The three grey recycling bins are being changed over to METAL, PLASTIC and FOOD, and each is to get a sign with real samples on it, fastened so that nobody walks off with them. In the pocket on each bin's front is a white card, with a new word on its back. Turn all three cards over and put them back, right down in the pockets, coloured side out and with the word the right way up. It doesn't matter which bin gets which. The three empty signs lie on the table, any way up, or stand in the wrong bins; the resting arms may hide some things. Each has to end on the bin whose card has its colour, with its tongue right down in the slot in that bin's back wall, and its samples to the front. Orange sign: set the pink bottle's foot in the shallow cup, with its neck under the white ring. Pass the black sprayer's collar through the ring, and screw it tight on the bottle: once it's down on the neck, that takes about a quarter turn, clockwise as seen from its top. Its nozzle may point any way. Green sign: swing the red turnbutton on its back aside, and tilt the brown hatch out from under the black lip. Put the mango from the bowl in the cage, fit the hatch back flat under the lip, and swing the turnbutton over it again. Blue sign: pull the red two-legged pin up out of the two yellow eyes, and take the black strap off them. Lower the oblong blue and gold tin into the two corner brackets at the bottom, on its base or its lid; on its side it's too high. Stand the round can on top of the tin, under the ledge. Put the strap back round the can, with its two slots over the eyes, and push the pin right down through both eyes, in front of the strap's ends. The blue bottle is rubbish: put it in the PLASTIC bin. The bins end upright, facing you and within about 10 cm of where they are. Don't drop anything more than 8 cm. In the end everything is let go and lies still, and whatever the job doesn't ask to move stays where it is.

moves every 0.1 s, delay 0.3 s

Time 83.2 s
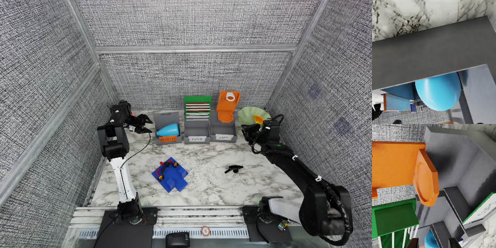C549 R580660388474541588526590466025 L446690410567571522494476597059

R506490519516507474500 L500497500
R506491517516507474500 L500497500
R505490517516507474500 L500497500
R504489516516506474500 L500497500
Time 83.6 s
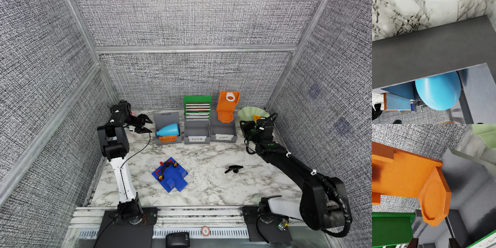C549 R579658393486533593546585477025 L446690410567571522494476597059

R503488516516506474500 L500498500
R504488516516506474500
R503487515517506474500
R502487514517506474500
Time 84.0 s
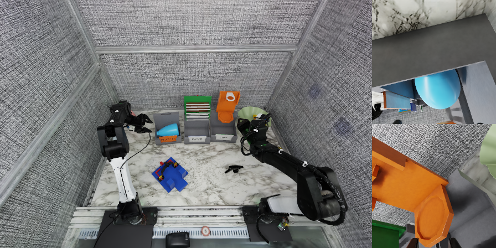C549 R578657398494525597563576484025 L446689410567570523494475597059

R501486514517506475500
R501485513517506475500
R501484512517506475500
R500483512517506475500
